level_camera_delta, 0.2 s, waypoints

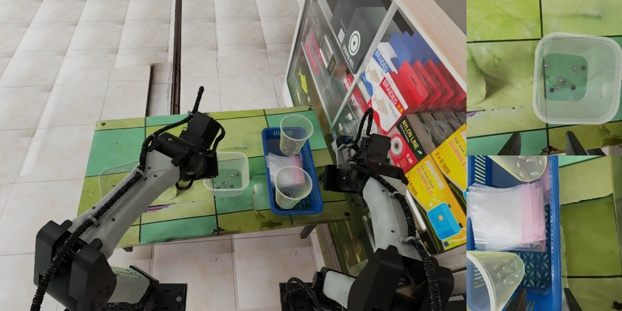R 279 697 377, -20 86 47, 98 21 2, 31. L -71 656 381, 8 91 40, 99 -13 8, 37. Camera 825, 2 84 55, 100 -2 0

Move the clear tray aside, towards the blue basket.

R505531461506503507495 L429501500505495497501
